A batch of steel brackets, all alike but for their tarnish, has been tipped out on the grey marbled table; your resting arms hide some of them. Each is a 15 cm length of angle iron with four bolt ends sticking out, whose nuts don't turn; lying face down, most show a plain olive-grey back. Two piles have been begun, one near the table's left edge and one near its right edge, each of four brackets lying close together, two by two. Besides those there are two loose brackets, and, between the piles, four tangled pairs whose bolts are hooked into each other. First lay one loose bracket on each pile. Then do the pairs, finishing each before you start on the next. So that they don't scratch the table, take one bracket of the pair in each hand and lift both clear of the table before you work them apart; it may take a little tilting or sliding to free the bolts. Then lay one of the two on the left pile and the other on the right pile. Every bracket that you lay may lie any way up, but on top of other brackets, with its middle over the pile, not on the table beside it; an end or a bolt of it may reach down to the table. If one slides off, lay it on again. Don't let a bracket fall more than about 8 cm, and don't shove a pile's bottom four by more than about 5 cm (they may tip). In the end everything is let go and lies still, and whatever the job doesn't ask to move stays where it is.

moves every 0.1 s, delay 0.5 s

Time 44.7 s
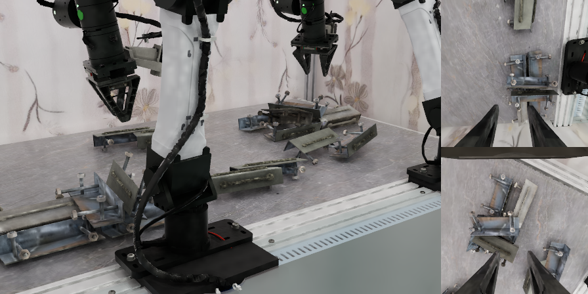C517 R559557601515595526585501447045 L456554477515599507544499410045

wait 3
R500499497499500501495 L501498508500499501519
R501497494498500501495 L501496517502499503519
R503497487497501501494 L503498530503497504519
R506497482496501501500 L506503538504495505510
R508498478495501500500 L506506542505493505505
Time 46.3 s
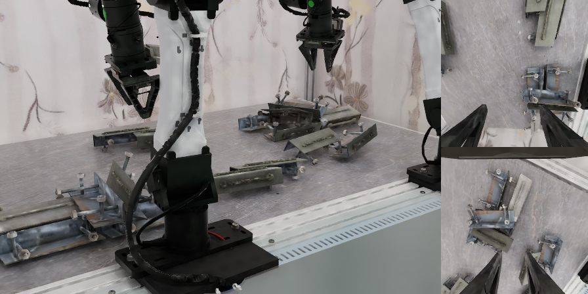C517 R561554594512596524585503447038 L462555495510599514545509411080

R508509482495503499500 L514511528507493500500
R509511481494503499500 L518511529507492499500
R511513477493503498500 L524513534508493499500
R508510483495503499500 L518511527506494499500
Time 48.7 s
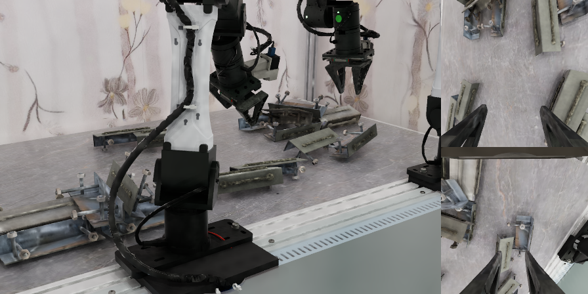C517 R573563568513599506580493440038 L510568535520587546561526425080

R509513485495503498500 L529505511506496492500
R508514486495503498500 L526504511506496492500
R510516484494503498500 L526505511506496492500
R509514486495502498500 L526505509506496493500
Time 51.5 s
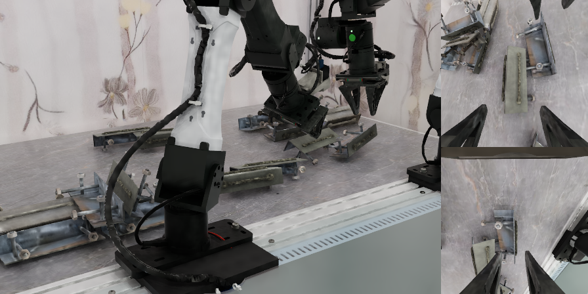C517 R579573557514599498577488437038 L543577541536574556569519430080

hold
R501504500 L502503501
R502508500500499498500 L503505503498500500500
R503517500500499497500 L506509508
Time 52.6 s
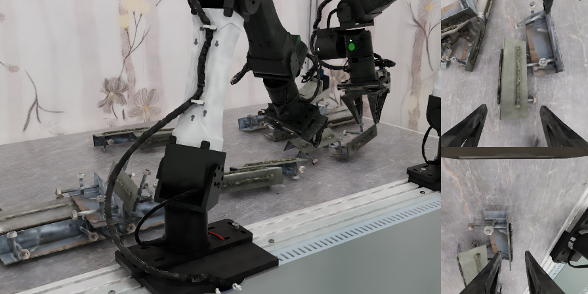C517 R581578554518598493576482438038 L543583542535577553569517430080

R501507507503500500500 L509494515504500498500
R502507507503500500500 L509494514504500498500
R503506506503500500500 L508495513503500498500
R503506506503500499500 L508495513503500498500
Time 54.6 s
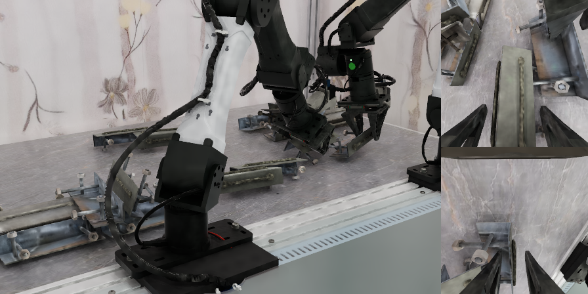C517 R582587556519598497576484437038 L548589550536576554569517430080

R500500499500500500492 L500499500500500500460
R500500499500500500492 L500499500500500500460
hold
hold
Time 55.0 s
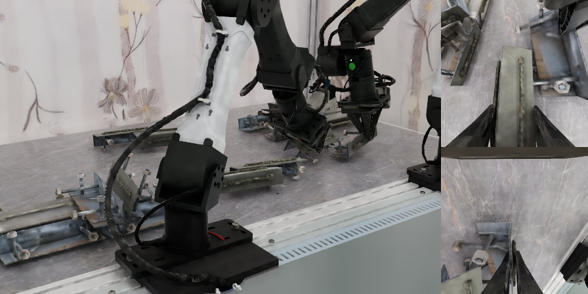C517 R582587556519598498577484438009 L548589550536576554569517430056

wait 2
R500494500 L500493500
R500489500 L501487500
R500475500 L500474500
R500462500 L500461500
R499458502 L499457501
R497460501 L498457500
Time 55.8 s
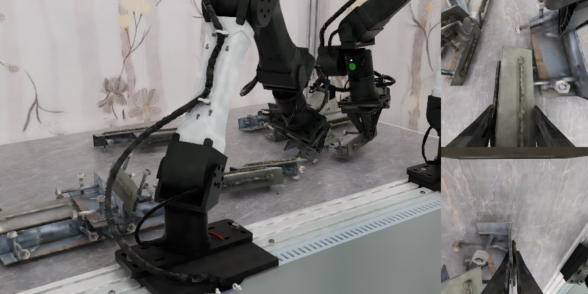C517 R582587556518598498577484438009 L548589550535576554569517430056

R497471499501501502492 L496466501503499500490
R497479498 L494474502503499501490
R500484496500502501492 L491477504503498501490
R503485494499502500492 L487475506504497502490
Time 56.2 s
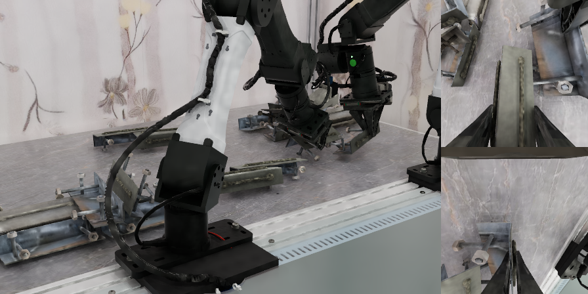C517 R584584555521598497576481438009 L549586550535578552569516429056

R505485494 L485475508504498501490
R507486493500501501492 L482475510504498500490
R509487492 L480476511504499500490
R511488491500499501492 L478477512503499499490
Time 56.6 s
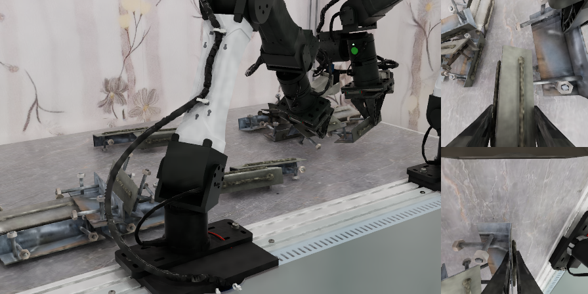C517 R584578555521598498576482438009 L550581549535578552569516429056

R511490491 L478479511503498500490
R511491492499496501492 L475482511502498498490
R511492493499494502492 L472484513501499497490
R510493493499494501492 L472484513501498497490
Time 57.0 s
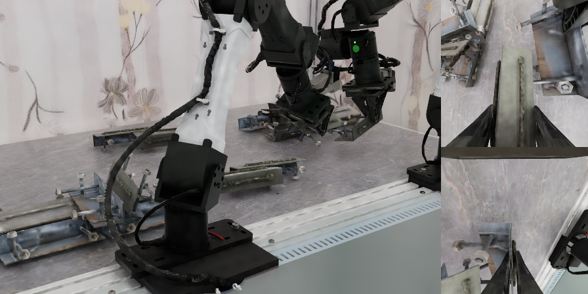C517 R584577555520598499576484437009 L550579550535578551568516428056

R509492494499494499492 L471485513501496498490
R510493494498494497492 L471488513501494499490
R510494494497494497492 L471489512501493500490
R511494493497495496492 L471489512501492501490
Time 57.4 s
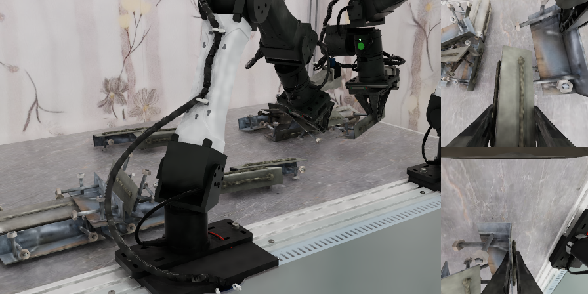C517 R585576554517599501575488435009 L550578550539578549564515425056

R511494493497495496492 L472489512502492501490
R511494493497496496492 L472489513502492501490
R511494493497496496492 L472489513502492501490
R511494493497496496492 L472489513502492501490
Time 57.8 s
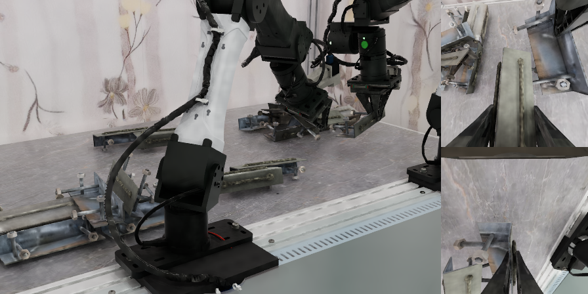C517 R585575554514599503576491436009 L550577550543577547562513423056

R507496495498497498492 L483493508501495501490
R504498497499499499492 L492496504501498500490
R501499498499500500492 L499499501501499500490
R500499500 L502499500501500500490
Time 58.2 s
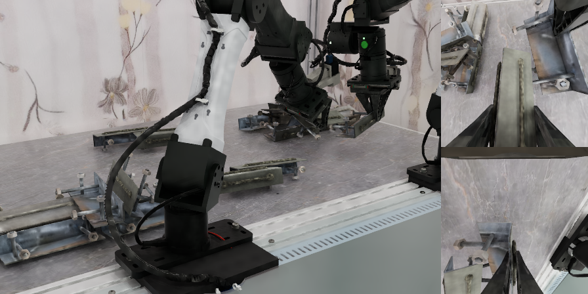C517 R585576554513599503577491437009 L550577550543577547562512422056

R500498501 L501498501
R499497501 L500497502
R499496502 L500497502
R499496502 L500497502
R499496502 L500497502
R499496502 L500497502
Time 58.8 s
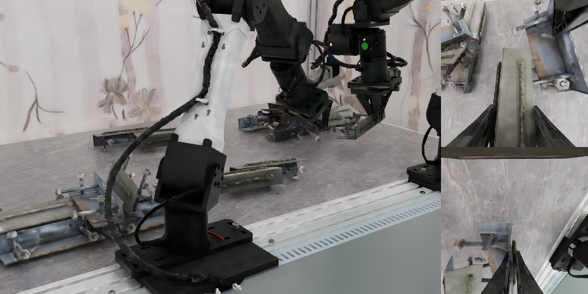C517 R585576554514599502577491437009 L551577549543578546562512422056

R499496501 L499497503
R500496501501500499492 L498497503501500500490
R501495500500500498492 L497496504502500502490
R502495499500500497492 L496495505502500503490
R504495497500500496492 L493495507502499504490
R505495495500500495492 L489494510502499505490
R506496495500500496492 L489495509502499505490
R508496494500500497492 L488497511501499503490
R509495493501499499492 L486498512501499501490
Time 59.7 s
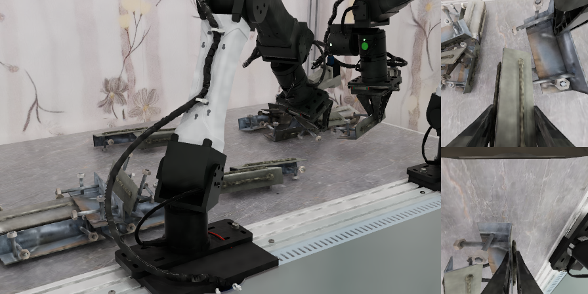C517 R586576554514599502577490437009 L551577549542578546562512422056

R511494491501499500492 L484499514500499500490
R511495490501498501492 L482500513499499499490
R511496488501498503492 L480503512497498497490
R510496488500497504492 L478505511495497495490
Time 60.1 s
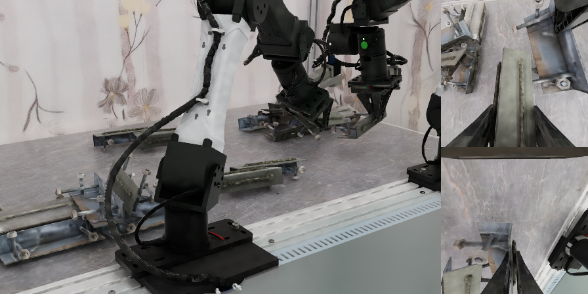C517 R586576554516599502576489436009 L551577550542579546561513422056

R508497489499496504491 L476506511495496496490
R505498490498495502492 L474508511496494499490
R504500490497495501491 L472512509495493501490
R504501490497495501492 L471514509495492502490
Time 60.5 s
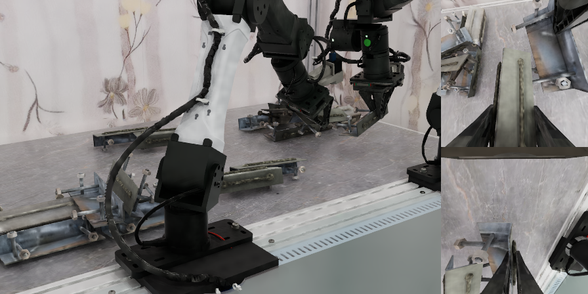C517 R587574554514599506576493435009 L552575551544577545558514420056

R504501490497495500491 L471513509495492503490
R504501490497495500491 L471514509495492503490
R504501490497495500491 L471513509496492503490
R504501490497495500492 L471513509496492503490
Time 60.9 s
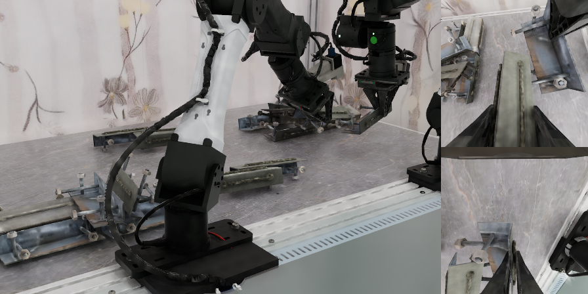C517 R588573554512599508575497434009 L553573551551575543556510418056

R502500494498497500492 L484508505498495502490
R501500497499499500491 L495503502499498501490
R501500500500500500492 L502499499500501500490
L503499500
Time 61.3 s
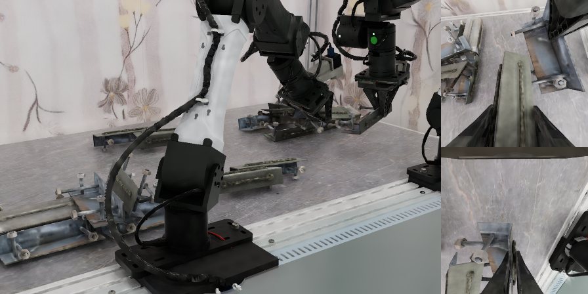C517 R588573554511599508575497434009 L553573551551574543555509417056

L502499500
hold
R499500501
R498500502 L499499502
R498500502 L499499502
R498500502 L499499502
R499500501 L498498502
R499500500 L498498502
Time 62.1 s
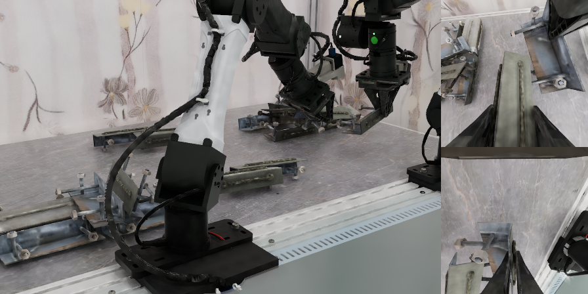C517 R589573553512599507575496434009 L554573551551574543555509417056

R500500498 L496496504
R501500497 L495495505501499500490
R502500495500499499492 L493492507
R503500493 L491490509
R506500491 L489488510
R509501490 L488487512
R511502488 L487487512
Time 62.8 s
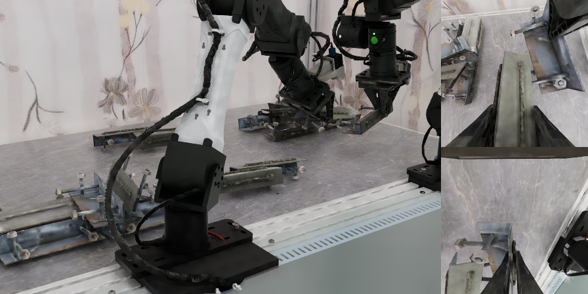C517 R589573553512599507575496434009 L554573551551575542555509417056

R512503487498500497492 L485488513
R514504486497499497492 L483488513501498498490
R516505484497499497492 L480488514501497498490
R517505483496499497492 L479489514501496498490
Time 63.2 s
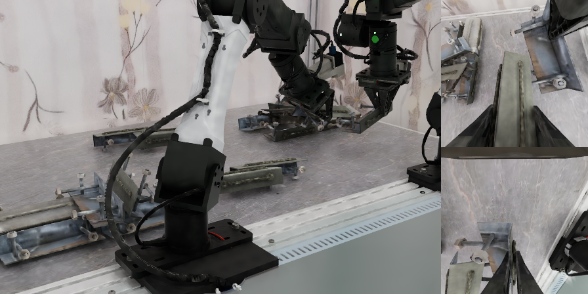C517 R589572554510599509574498433009 L554572552550576542554510417056

R517505484495499495492 L479491514501495499490
R516506485494499494492 L478493513502495500490
R516506485494498493492 L477495513502494500490
R516506485494498493492 L477495513502494500490
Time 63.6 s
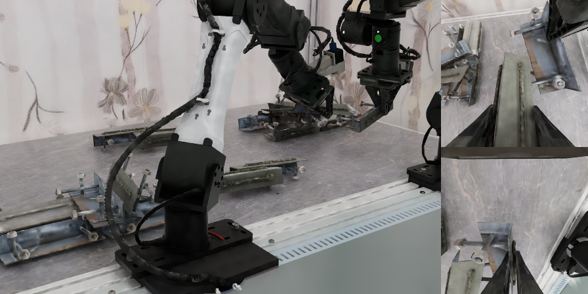C517 R589571554508599512574502433009 L554570552552576540552509415056

R516506485494498493492 L478495513502494500490
R516506485494498493492 L478495513502494501490
R516506485494498493492 L478495513502494501490
R516506485494498493492 L478495513502494501490
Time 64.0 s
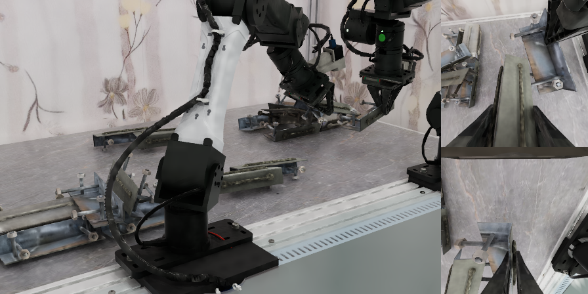C517 R589571553505599514574505432009 L554569552554575539551507414056

R508503492497499497492 L491498505501497500490
R501500499500500500492 L502501498500500500490
R500500500 L503501498
L502501499
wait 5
R500500498 L500499500
R501500498498500500492 L499498500501500501490
R501500497497500499492 L499496501502500502490
R501500497497501498492 L498494501503500503490
R501499497496501498492 L497492502504500503490
R501497496496501498492 L496489503505500503490
R501496495496501497492 L496485504506500503490
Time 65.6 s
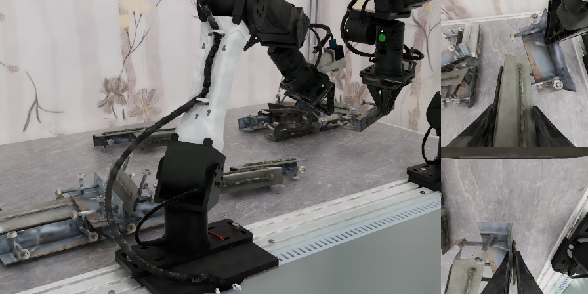C517 R589571553506599513574505433009 L555569552554575539552507415056

R502496494496501497492 L496482505506500504490
R503496492497501496492 L492477509507500505490
R503495494498501497492 L493473510506501503490
R500496497 L497472509506503501490
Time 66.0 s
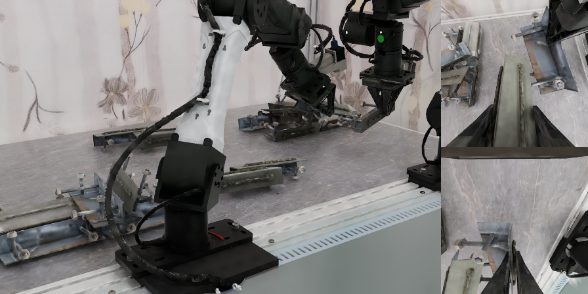C517 R590572553508599511574502433009 L555569552552576540552509415056

R500496499504500501492 L496478508502504499490
R500496499506499503492 L496486506499505497490
R501496498507499504492 L497490505496506496490
R504499496507499503492 L498495503495507495490
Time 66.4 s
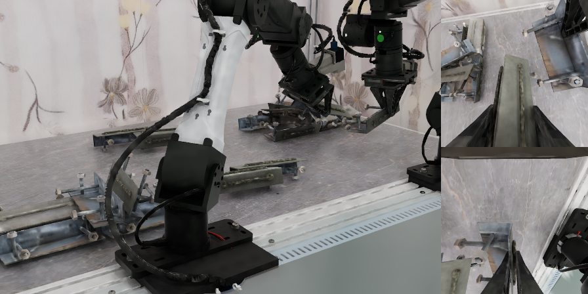C517 R592572550512599505574494433009 L553569554546578543554514417056

R504503496504499501492 L502496499495507495490
R505504498504499502492 L503496495495508493490
R505504501504498504492 L504496493496509491490
R504503503504498504492 L505494494497509492490
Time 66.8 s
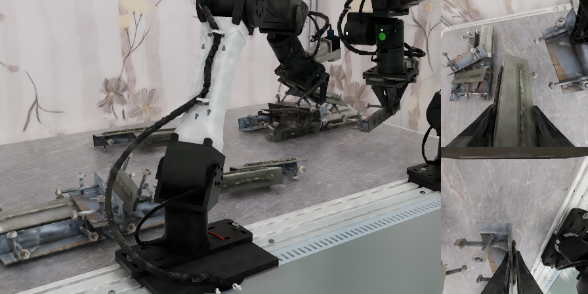C517 R592570549511599507575497433009 L550563558545577545554517418056

R500502504504499504492 L507493495499508493490
R496502504502499503492 L509493494499507495490
R495503504502500503492 L511492494500507495490
R495503504502500503492 L510492494500507495490
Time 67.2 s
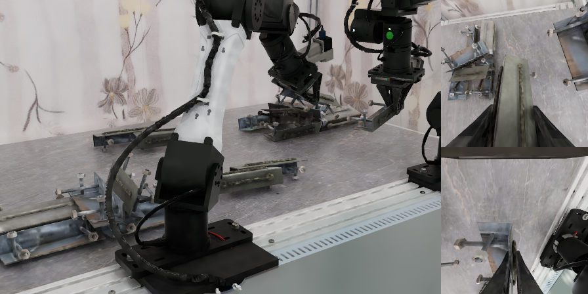C517 R594570547509599510576500435009 L547565560547578541554512416056

R495503503502501503492 L510491494500507495490
R496503503 L509492495500505495490
R497501502 L507493496500504497490
R497500501 L504495498500502498490
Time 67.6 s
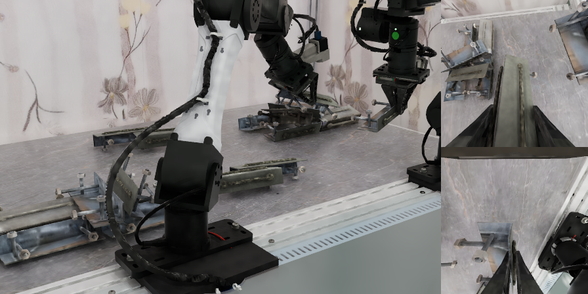C517 R595569547507599512577503436009 L546565560549578539553509416056

L502496499
L501498499
hold
hold
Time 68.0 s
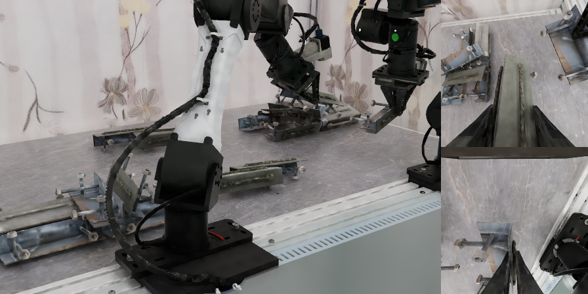C517 R595570548506599514577504436009 L548564559553576537550507413056

hold
R498498502 L491495498500499500490
R496495504 L483491497500497500490
R493491508499499500492 L469487496499495500490
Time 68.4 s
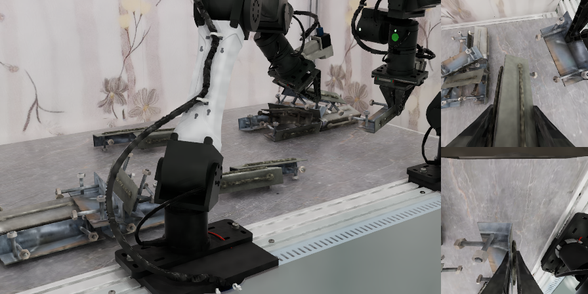C517 R594570548505599514577506436009 L548563558555575536548507413056

R490487511 L457483494499493500490
R487483514500498501492 L451478493499492499490
R487482514500497501492 L451476491500492499490
R488483512499497501492 L454478490500492498490
